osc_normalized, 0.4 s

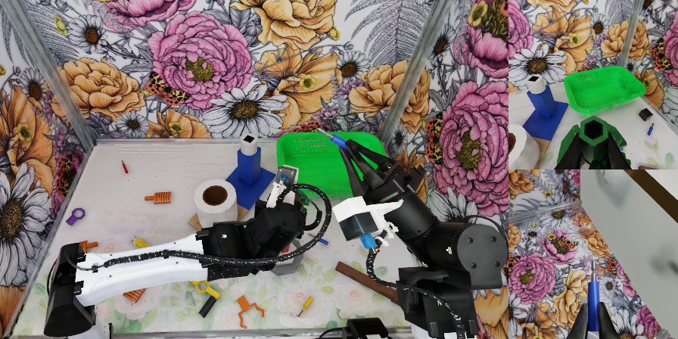R 166 -196 553, 65 62 43, -12 -48 87, 11. L 249 -138 329, 89 -38 -26, -39 -92 4, 22. Camera -145 -50 876, 65 -1 -76, -2 -100 0

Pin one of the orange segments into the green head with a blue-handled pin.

[0.002, -0.004, 0.000, -0.001, -0.005, -0.001, 1.00, -0.002, 0.008, -0.071, 0.044, 0.006, -0.005, 1.00]
